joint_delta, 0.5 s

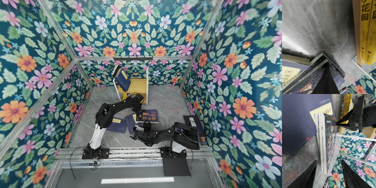R joints 73 87 30 -10 59 -28, 211 -106 70, 88 -5 -48, 48 0 88, 61. L joints -42 127 101 -43 0 -101, 375 -34 38, 23 -22 -95, 81 -50 31, 0. Camera -120 -48 891, 64 -1 -77, -2 -100 0

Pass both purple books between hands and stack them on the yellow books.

R493542469605504467501 L501509488502499501500
